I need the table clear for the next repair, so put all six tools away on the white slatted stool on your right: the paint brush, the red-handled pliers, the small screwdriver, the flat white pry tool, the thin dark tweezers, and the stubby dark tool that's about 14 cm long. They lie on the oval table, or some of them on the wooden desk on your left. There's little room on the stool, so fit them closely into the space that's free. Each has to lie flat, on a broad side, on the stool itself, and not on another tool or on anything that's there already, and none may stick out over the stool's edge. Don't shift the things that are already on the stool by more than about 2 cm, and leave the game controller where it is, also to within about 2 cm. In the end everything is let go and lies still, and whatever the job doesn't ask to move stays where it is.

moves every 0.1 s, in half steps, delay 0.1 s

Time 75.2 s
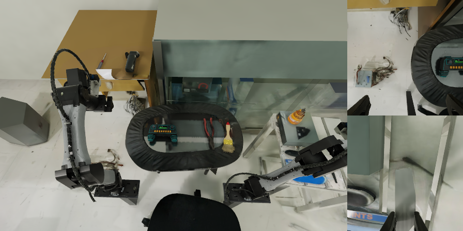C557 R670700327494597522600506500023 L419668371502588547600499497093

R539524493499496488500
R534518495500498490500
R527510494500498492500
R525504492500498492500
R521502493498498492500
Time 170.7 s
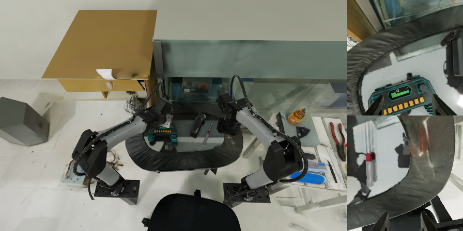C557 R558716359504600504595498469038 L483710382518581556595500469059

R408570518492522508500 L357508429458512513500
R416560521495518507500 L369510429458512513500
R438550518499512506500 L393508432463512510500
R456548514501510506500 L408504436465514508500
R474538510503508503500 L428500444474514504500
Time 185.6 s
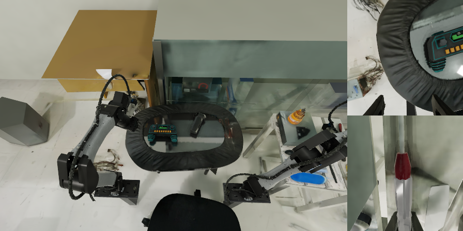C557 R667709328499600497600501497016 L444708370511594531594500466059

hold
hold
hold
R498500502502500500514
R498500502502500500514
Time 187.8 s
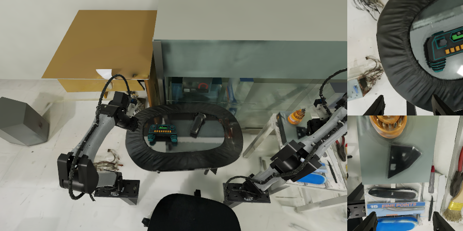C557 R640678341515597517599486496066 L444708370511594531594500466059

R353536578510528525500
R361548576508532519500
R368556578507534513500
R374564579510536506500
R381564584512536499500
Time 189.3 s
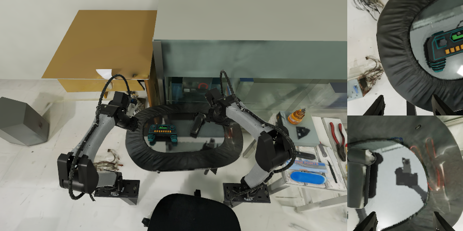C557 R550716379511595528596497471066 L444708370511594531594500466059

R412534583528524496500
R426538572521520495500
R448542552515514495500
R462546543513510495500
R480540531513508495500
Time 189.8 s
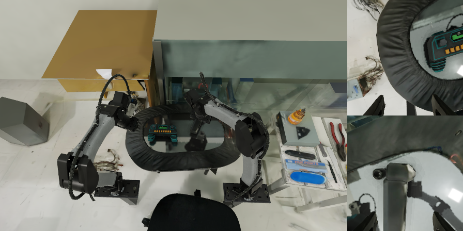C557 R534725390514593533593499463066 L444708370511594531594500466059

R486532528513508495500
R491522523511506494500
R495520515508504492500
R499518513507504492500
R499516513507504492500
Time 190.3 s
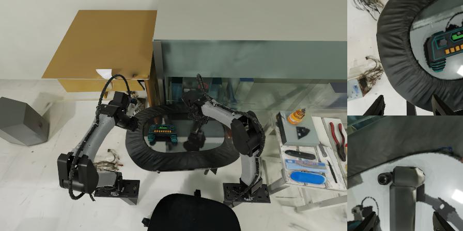C557 R532728392514592535592501461066 L444708370511594531594500466059

R500516510507504492500
R500516510507504492500
R500516510506504490500
R500516508506504490500
R502516508506504490500
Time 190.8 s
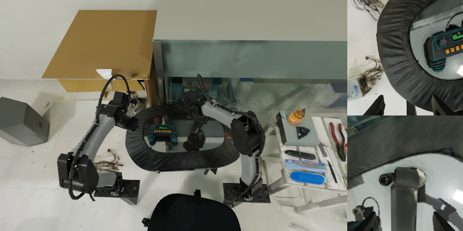C557 R532728392514592536592502461066 L444708370511594531594500466059

R502516508504504491500
R502516508504504491500
R502516508504504491500
R502516508504502491500
R502516508504502491500
R502516508504502491500
R502516508504502491500
R502516508504502491500
R502514508505502493500
R499508506505502495500
R499502506
R501500504
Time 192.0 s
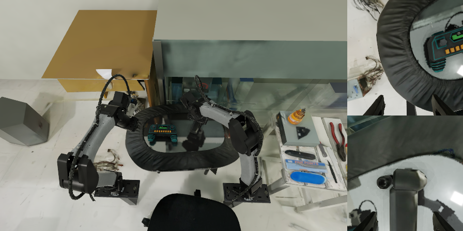C557 R532730393517591537592499461066 L444708370511594531594500466059

hold
hold
hold
R500508502
R498516502500504500500
R498526502
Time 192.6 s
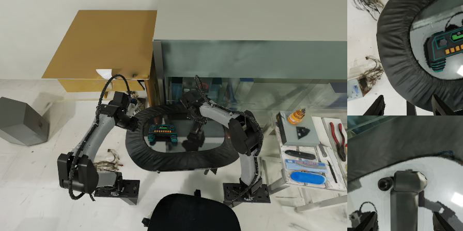C557 R532730394517591538592499460066 L444708370511594531594500466059

R500534500500506500500
R500534500
R500532500
R498526500
R498522502
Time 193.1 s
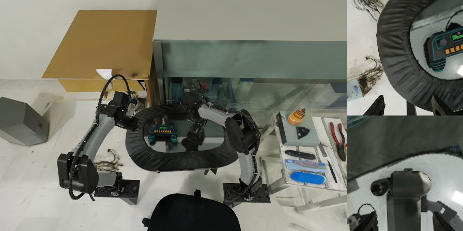C557 R532736394519591537591499458066 L444708370511594531594500466059

R498518502
R500516500
R500514500
R502510500
R500508500
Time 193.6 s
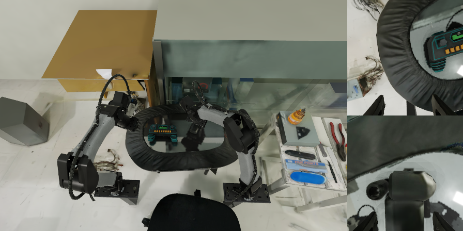C557 R532738394518591538591499458066 L444708370511594531594500466059

R502506498
R502506498
R503506497
R502506498498500498460
R502506498498500498460
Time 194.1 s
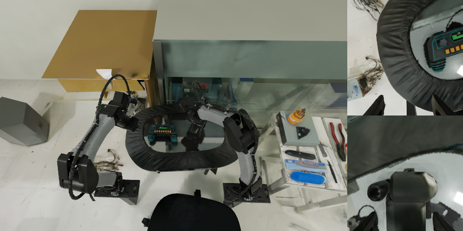C557 R531739394518591538591500458057 L444708370511594531594500466059

R503504497498500498460
R502504498498500498460
R502504498498500498460
R502506498498500498460
R502504498
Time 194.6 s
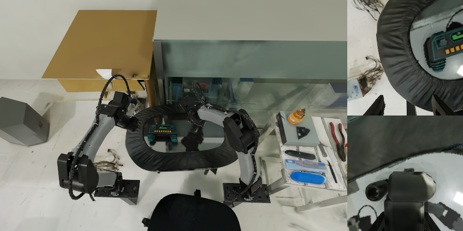C557 R531739394518591538591500458043 L444708370511594531594500466059

R502504498
R502504498
R502504498
R502506498
R502504498
R502504498
R502504498
R502504498
R502504498
R502504498
R502504498
R502504498
R502504498
R502504498
R502504498
R502504498
R502504498
R502504498
R502504498
R502504498
R502504498
R500482500
R498462502
R498444502
R498430502
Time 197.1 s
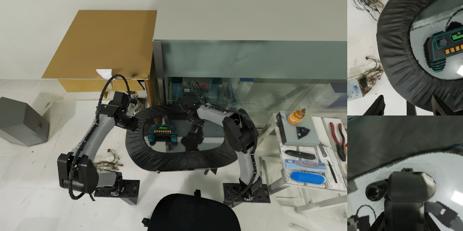C557 R532738394520591536591497458043 L444708370511594531594500466059

R513396503505500505490
R528366504508500507490
R567346496510496508490
R601328492515492511490
R628330484514488509490
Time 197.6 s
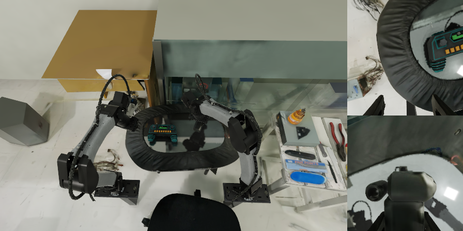C557 R538727392522592532590493458043 L444708370511594531594500466059

R635350472510484506490
R630370467507480505490
R625380464505478503490
R625380464505476503490
R623374465507474505490
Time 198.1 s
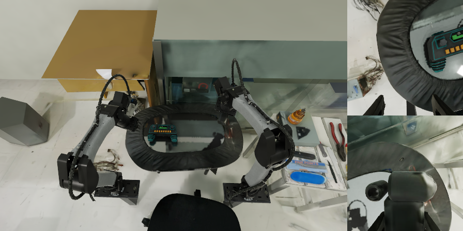C557 R566704388519592534591496460043 L444708370511594531594500466059

R620368467509472504490
R616360468513472505490
R613358467517470504490
R613362463519470502490
R612362461522468499490
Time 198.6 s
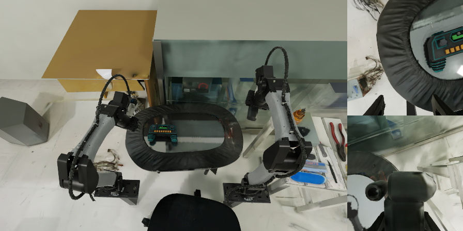C557 R592687383516593533593497464043 L444708370511594531594500466059

R608364462527468494490
R609376466526466490490
R608388470524466489490
R617414472523464485490
R623432471522464481490
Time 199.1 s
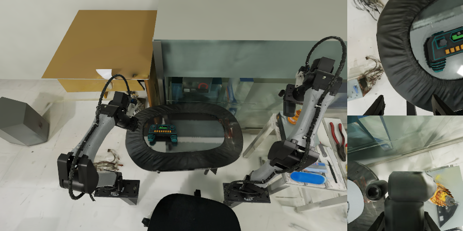C557 R625665375516589543595497470043 L444708370511594531594500466059

R626448468521464477490
R629450473523462474490
R629460480524462470490
R627470480522464469490
R597512487515468476490
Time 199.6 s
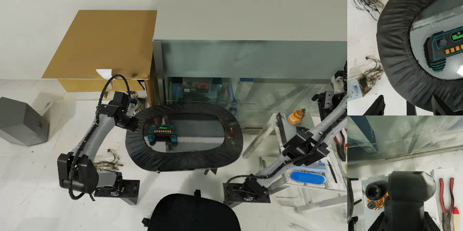C557 R657664367519586547597491479043 L444708370511594531594500466059

R577542495511472485490
R554560502507476492490
R554552511510480492490
R551542515510484492490
R549538510511490494490
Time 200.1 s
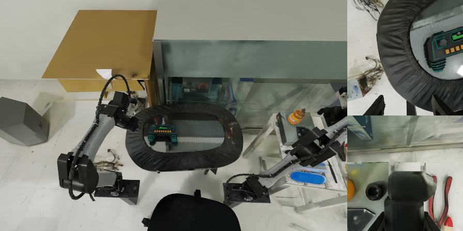C557 R671683362510590543599494489043 L444708370511594531594500466059

R537524510509492496490
R527516510510492498490
R517500513507494503490
R513488512505494505490
R508470510508496500490
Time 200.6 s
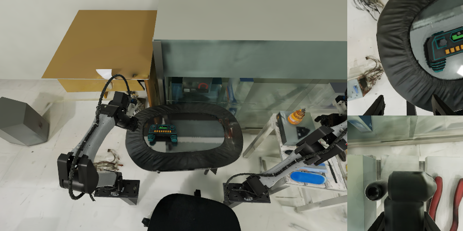C557 R677696362503592539600501491043 L444708370511594531594500466059

R497462503510496498490
R488456501511496495490
R495454503513496493490
R497452505514496491490
R499452504514496491490
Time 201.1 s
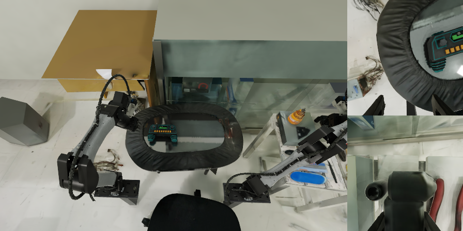C557 R678699362499593536599505491043 L444708370511594531594500466059

R499452506514496491490
R499452506514496491490
R501452506514496489490
R501454506514496489490
R501454506514496491490
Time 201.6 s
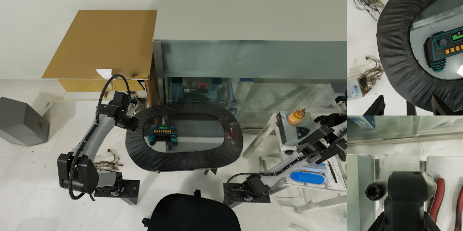C557 R677698362498593536600505491043 L444708370511594531594500466059

R501454506514498491490
R501454506514498491490
R502456508514498491490
R502456508514498491490
R502456508514498491490
R502456508514498491490
R502456508514498491490
R502456508514498491490
R501460506512498491490
R501464504510498492490
R499470504507498492490
R499476504505498493490
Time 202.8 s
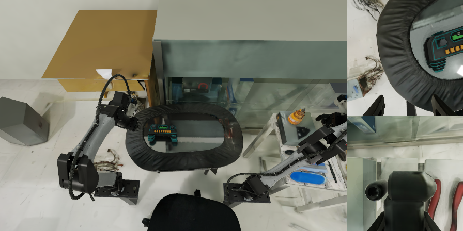C557 R678696362499592540600504492043 L444708370511594531594500466059

R498480502505498493490
R498484502503498495490
R498484502503498495490
R496486501
R496488501
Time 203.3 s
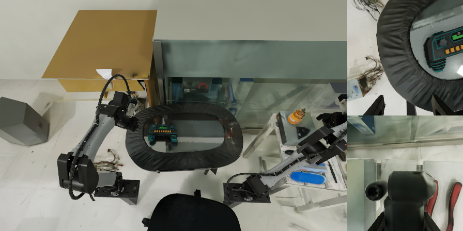C557 R678695363501591541600503492043 L444708370511594531594500466059

R497494503
R495498503
R493512504
R493520506
R497522507
R502520510505500493490
R504518509505500493490
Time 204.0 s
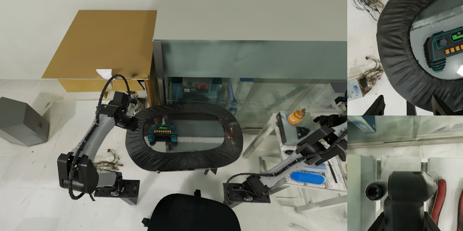C557 R677699362499592540600504492043 L444708370511594531594500466059

R502516508505500493490
R504510507505500493490
R502508508503500495490
R502504508
R499504506
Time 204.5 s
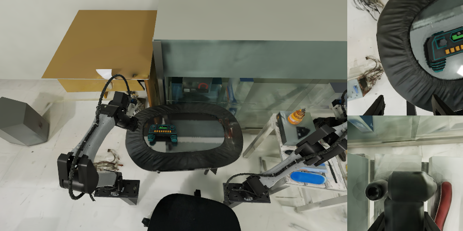C557 R677704362501591541600503492043 L444708370511594531594500466059

R497506505
R495504503
R493500504
R492500502
R492500502
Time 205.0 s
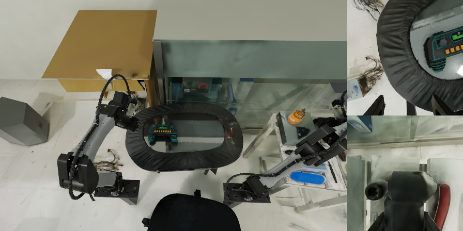C557 R678705363502591542600502492043 L444708370511594531594500466059

R492500502
R492498502
R492498502
R494498499
R494498499
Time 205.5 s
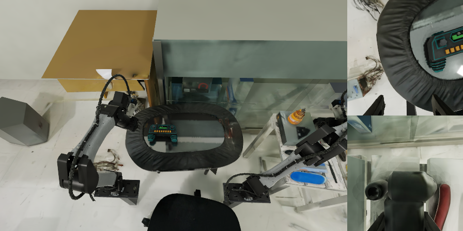C557 R678705363502591542600501492043 L444708370511594531594500466059

R494500499
R494498499
R494498499
R494498499
R494498499
R494498499
R494498499
R494498501
R496498499
R496500501
hold
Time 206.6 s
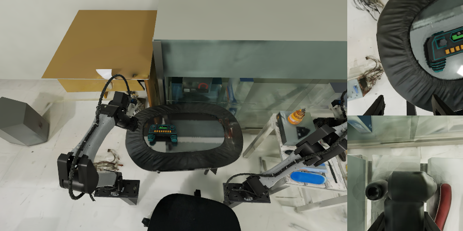C557 R678705363502591542600501492043 L444708370511594531594500466059

hold
hold
hold
R498498500500500500514
R498498502500500500513
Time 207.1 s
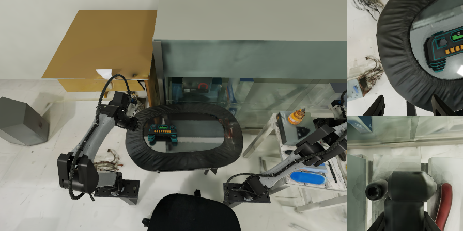C557 R677705362502591542600501492043 L444708370511594531594500466059

R498498502500500500512
hold
R498504502
R500506502
R503484503
R506462507
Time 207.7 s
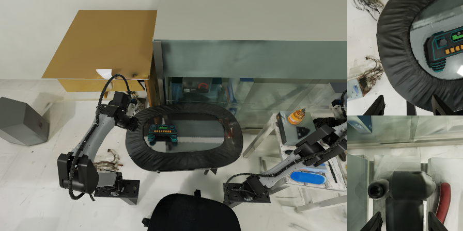C557 R677704362503591542600501492055 L444708370511594531594500466059

R505450505
R498468502495500507500
R472478486491500516500
R457472473490500519500
R418472446490500519500
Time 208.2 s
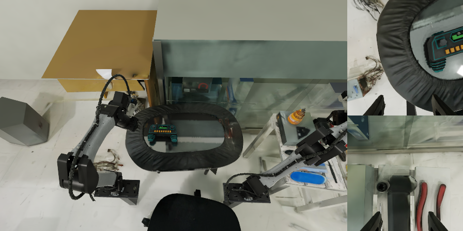C557 R679688363509589545600494492055 L444708370511594531594500466059

R389478426489500515500
R356486425488500513500
R354468440492500502500
R358472468495500497500
R362488488494500499500
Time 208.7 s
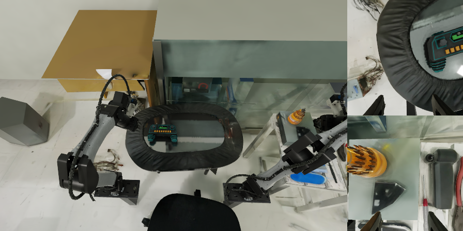C557 R652680351502591542600501493055 L444708370511594531594500466059

R364502506490502502500
R368506513488506503500
R376504521488510501500
R384502524488514501500
R403502524488516501500
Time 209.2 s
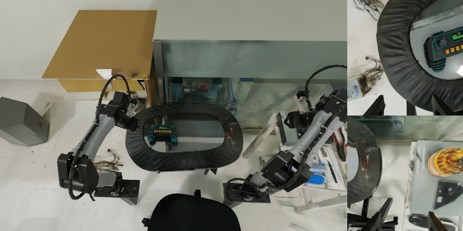C557 R619676354499591541600501500055 L444708370511594531594500466059

R417504524488518501500
R436508524487520499500
R446508522487520499500
R461506519489520496500
R471504517491518496500
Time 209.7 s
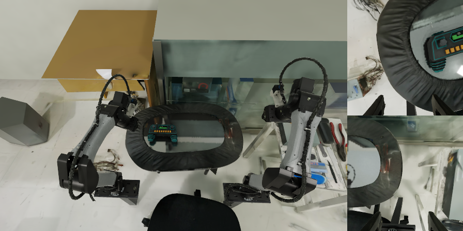C557 R597675359498592538600502500055 L444708370511594531594500466059

R485502516493516495500
R495502513494514493500
R506504511494512493500
R512506510494510493500
R516504509494508493500
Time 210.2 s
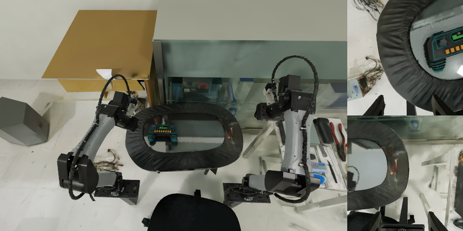C557 R591674360499593538600503495055 L444708370511594531594500466059

R516504509494506493500
R514504509494504493500
R514506509494504493500
R514506509494504493500
R514506509494504493500
R514506509494502493500
R514506509494502493500
R514506509494502493500
R514506509494502493500
R514506509494502493500
R514506509494502493500
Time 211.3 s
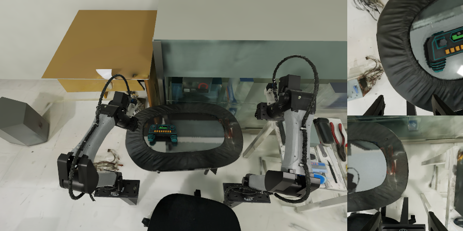C557 R592674360500593538600503493055 L444708370511594531594500466059

R512506508495502495500
R509504502
R504502499
hold
hold
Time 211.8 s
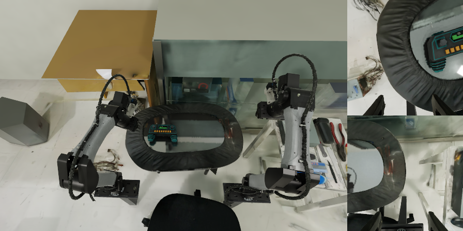C557 R593675361502593536600501492055 L444708370511594531594500466059

hold
hold
hold
hold
hold
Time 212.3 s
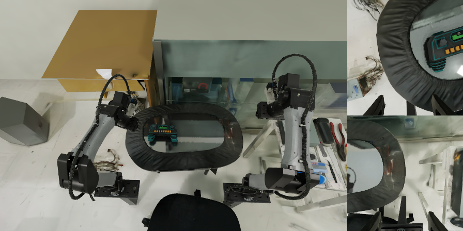C557 R593675361502594535600501492055 L444708370511594531594500466059

hold
hold
hold
hold
hold
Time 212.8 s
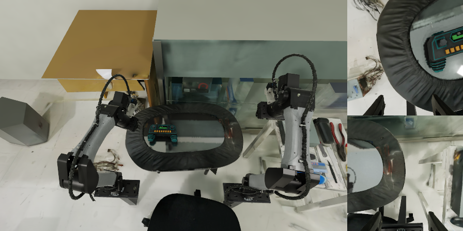C557 R593675361502594535600501492055 L444708370511594531594500466059

done
